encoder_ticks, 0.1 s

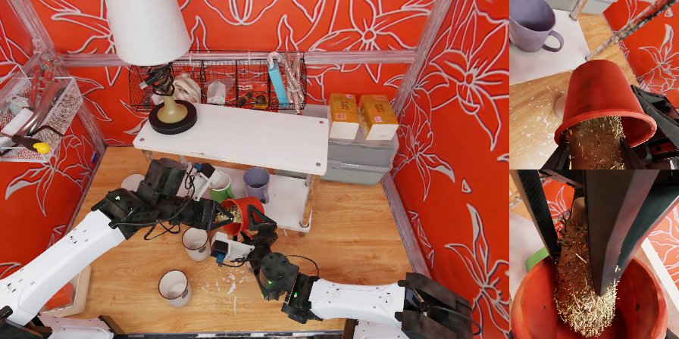R joints 67 72 29 45 45 -63, 247 -28 248, 93 37 3, 15 -45 88, 78. L joints -38 77 76 -43 27 -23, 244 22 268, 22 -76 -62, -51 -63 59, 42. Camera -126 -55 882, 64 0 -76, -1 -100 -1
2807,2870,2380,2563,2564,1335,78,1615,2922,2912,1555,2359,1781,42

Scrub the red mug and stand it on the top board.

2808,2868,2381,2563,2568,1335,68,1655,2916,2860,1609,2445,1349,32
